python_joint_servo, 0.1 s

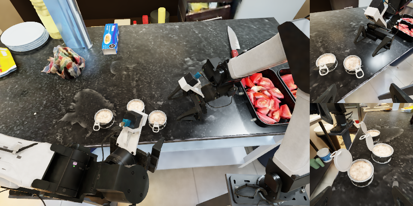R joints 19 114 55 -29 -71 -81, 240 -56 64, -30 90 -32, 95 27 -12, 93. L joints -97 72 28 -6 -57 -50, 110 29 129, 79 -45 -42, -46 -88 8, 84. Camera -80 -1 562, 56 3 -83, 3 -100 -1
right.servo_j([0.335, 1.991, 0.958, -0.500, -1.234, -1.411])
right.gripper.move(0.093)
left.servo_j([-1.688, 1.258, 0.495, -0.104, -0.992, -0.873])
left.gripper.move(0.084)

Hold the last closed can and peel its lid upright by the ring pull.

right.servo_j([0.278, 1.921, 1.106, -0.933, -1.311, -1.743])
right.gripper.move(0.095)
left.servo_j([-1.759, 1.205, 0.623, -0.517, -1.128, -1.050])
left.gripper.move(0.094)
